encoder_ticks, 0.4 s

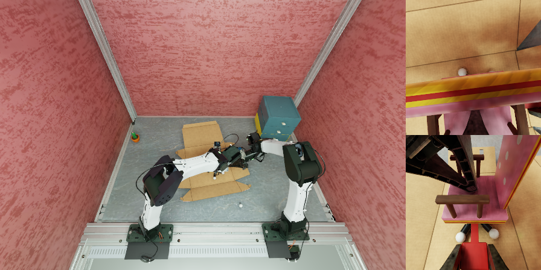R joints 13 116 70 -36 -62 -82, 326 -79 68, -14 86 -48, 99 16 0, 28. L joints -54 111 82 -44 -26 -52, 305 0 92, 50 2 -86, 3 -100 -1, 0. Camera -130 85 869, 64 -2 -77, -1 -100 2
2196,3369,2839,1638,1345,1118,28,1429,3305,2984,1548,1756,1455,0

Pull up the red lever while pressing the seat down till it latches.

2221,3334,2872,1582,1446,1135,23,1432,3329,2960,1544,1788,1458,0
